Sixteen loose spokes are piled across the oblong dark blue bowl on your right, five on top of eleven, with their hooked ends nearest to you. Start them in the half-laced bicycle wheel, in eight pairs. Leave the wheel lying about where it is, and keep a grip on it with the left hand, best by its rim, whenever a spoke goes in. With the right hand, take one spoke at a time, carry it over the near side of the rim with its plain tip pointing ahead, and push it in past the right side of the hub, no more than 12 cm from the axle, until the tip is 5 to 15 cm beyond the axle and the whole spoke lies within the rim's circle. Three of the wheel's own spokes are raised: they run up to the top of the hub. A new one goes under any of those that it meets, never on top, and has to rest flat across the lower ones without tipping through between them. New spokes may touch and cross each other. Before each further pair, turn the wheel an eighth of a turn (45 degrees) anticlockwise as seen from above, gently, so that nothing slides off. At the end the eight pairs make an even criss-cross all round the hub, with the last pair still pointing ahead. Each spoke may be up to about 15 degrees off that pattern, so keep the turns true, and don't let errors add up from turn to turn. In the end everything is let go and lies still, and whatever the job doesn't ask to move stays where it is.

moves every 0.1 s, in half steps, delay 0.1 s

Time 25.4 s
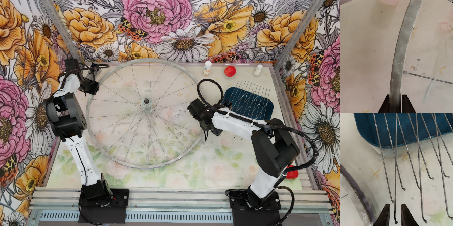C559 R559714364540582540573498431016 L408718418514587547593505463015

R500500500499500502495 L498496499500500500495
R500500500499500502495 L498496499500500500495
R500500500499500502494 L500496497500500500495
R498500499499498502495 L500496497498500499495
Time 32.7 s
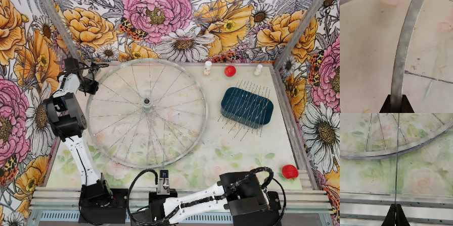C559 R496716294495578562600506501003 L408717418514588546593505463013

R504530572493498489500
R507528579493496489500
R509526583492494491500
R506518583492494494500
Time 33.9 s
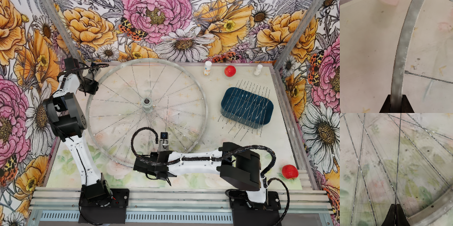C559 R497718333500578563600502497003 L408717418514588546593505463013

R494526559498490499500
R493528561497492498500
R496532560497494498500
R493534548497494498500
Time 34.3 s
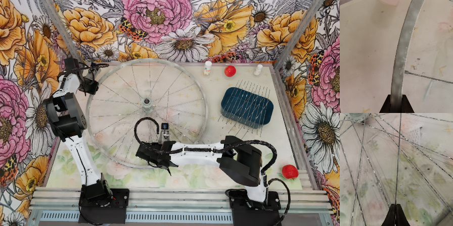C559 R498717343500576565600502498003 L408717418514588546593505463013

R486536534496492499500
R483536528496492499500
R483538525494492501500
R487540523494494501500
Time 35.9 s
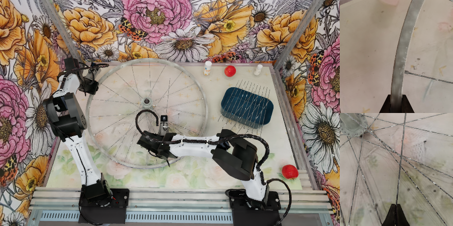C559 R497720353500574567600501499002 L408717418514588546593505463013

R497528498492496501500
R497516495493496502500
R498508493
R504504495
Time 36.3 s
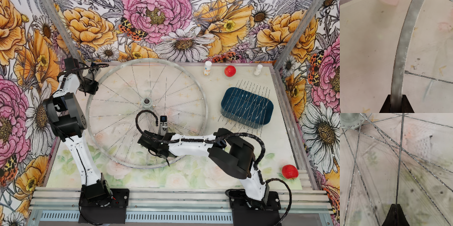C559 R496724353498577564600502501002 L408717418514588546593505463013

R507502498
R508502499
R508502499
R507500498
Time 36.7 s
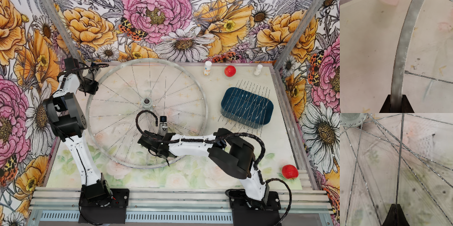C559 R496724353498577564600502501002 L408717418514588546593505463013

R506498499
R504496501
R504496501
R504496501
R504496501
R503496500
R502496501
R502496501
R502496501
R500496503
R499496502
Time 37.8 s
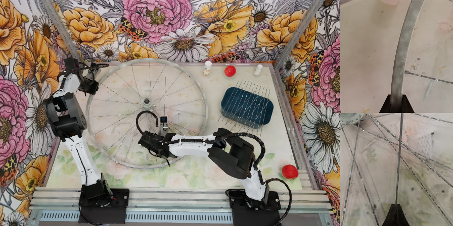C559 R496725353498577564600501501002 L408717418514588546593505463013

R499496502
R499496502
R499496502
R499496502
R497488495500500500500
R494480488497498500500
R494468459489498501500
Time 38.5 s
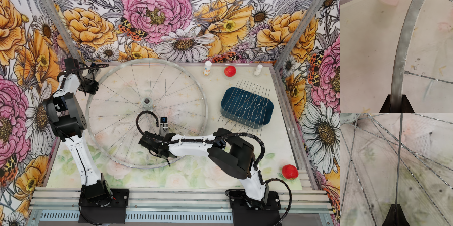C559 R497725353500577563600500501002 L408717418514588546593505463013

R490454439482498504500
R485450442482498506500
R476448430480498510500
R481456421476498511500
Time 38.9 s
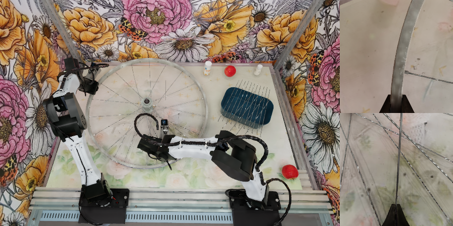C559 R498723346503581559600496501002 L408717418514588546593505463013

R486462405471500508500
R489468423475500509500
R488470422477500510500
R489474417477502510500
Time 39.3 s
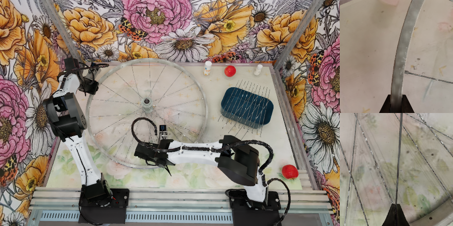C559 R498720335502586550600496503002 L408717418514588546593505463013

R488476415475502509500
R487480403475500509500
R488480399475500509500
R489478407477502510500
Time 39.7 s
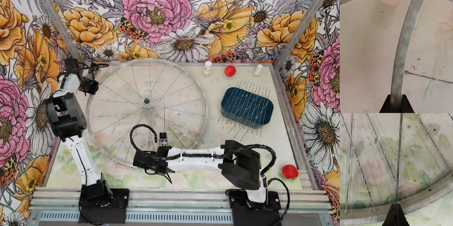C559 R498720323502591542600497503002 L408717418514588546593505463013

R490480403478502508500
R493484403479504507500
R495488399479504507500
R495486419484504508500
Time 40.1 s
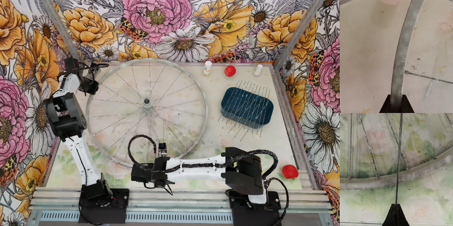C559 R497720310501594535600498504002 L408717418514588546593505463013

R494486429485504506500
R497486439488504506500
R499488440488504506500
R498488445488502506500
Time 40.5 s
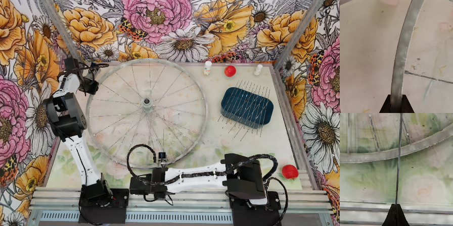C559 R496720300500595532600499503002 L408717418514588546593505463013

R497488455489502504500
R501488463490502503500
R502488466490502503500
R500488464490502503500
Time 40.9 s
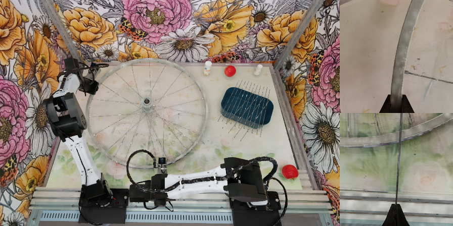C559 R496721295499595530600500502002 L408717418514588546593505463013

R500490464490500503500
R500490464492500501500
R501490470492500501500
R500490474492500501500
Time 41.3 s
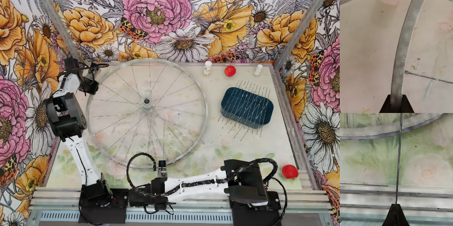C559 R496721292499596529600501502002 L408717418514588546593505463013

R500490480492500501500
R499490482494500501500
R499490482494500501500
R499490482494500501500
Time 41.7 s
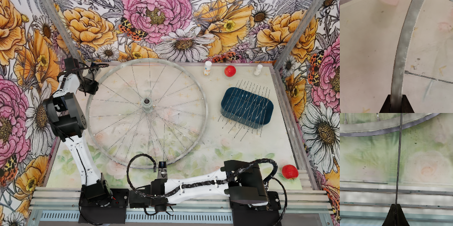C559 R496721291499596528600501502002 L408717418514588546593505463013

R498490486494500501500
R496488492
R495490496
R496492499
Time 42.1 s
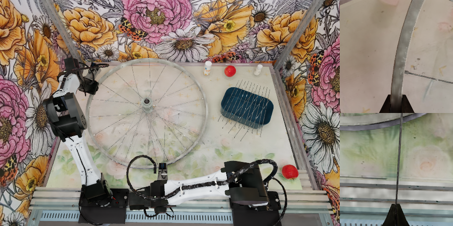C559 R497721289500597526600500502002 L408717418514588546593505463013

R498494499
R497496500
R497496500
hold
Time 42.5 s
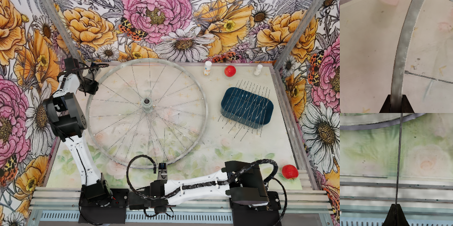C559 R496720289499597526600500502002 L408717418514588546593505463013

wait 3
R502504501496498502500
R503508502492498501500
R508514506487496500500
R512524507481494498500
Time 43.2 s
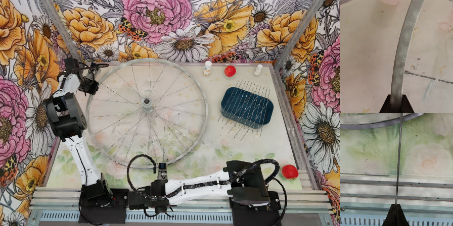C559 R496719288498597524600502502002 L408717418514588546593505463013

R516530525482494496500
R513528535485494496500
R508520552491494498500
R503514564496494499500
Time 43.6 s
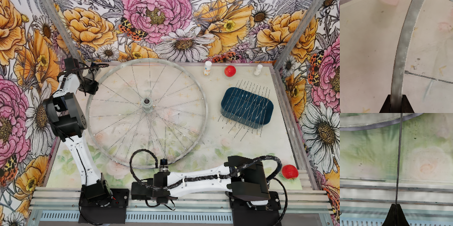C559 R497721292498599516600501502002 L408717418514588546593505463013

R502510578498494499500
R503508586500494497500
R500504591501494498500
R494504569500492500500
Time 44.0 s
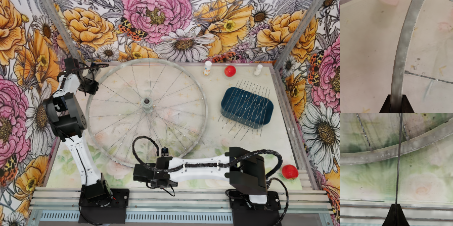C559 R498721304499599516600501500002 L408717418514588546593505463013

R494508569501492498500
R496514573500492497500
R496518589501492496500
R499524576502494494500
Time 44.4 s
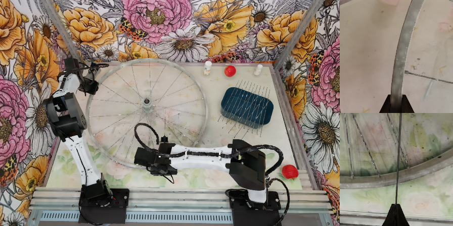C559 R497718315496599516600504501002 L408717418514588546593505463013

R502530575503494492500
R501532577503492492500
R499532583503494492500
R501532595506496492500
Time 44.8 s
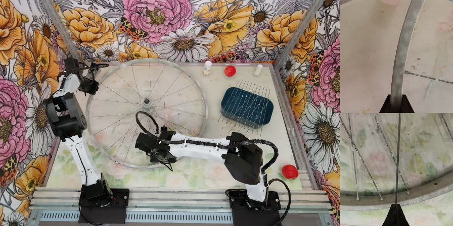C559 R496718326495598517600505502002 L408717418514588546593505463013

R503534594508494493500
R503534586509494492500
R505532562506494492500
R501534557506494492500
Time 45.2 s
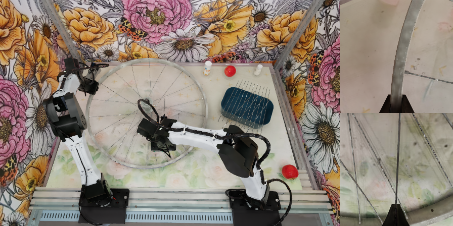C559 R496719339495598520600504501002 L408717418514588546593505463013

R502538550505494494500
R502540552505496494500
R503542551505498494500
R503540545505498494500
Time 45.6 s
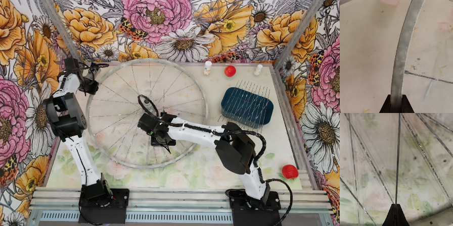C559 R496720344496598521600504502002 L408717418514588546593505463013

R502536537505498494500
R501536534505498494500
R501538534505498494500
R503540535504498495500
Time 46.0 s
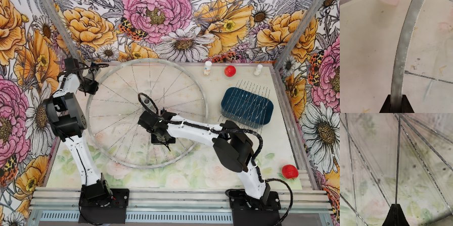C559 R496721347496598521600503503002 L408717418514588546593505463013

R504544537504498495500
R505540532504498495500
R503538525504498495500
R502534520504498495500
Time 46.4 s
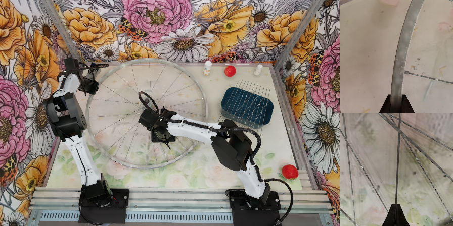C559 R496722349496597522600503503002 L408717418514588546593505463013

R504534518502498494500
R504534518502498494500
R505534517502498494500
R506530515502500494500
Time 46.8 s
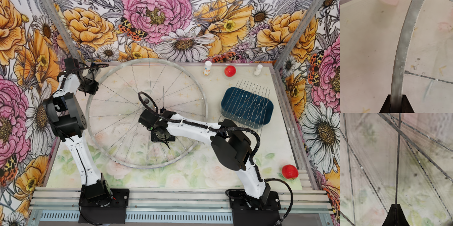C559 R496723350496597523600503504002 L408717418514588546593505463013

R504518511
R502506507
hold
hold
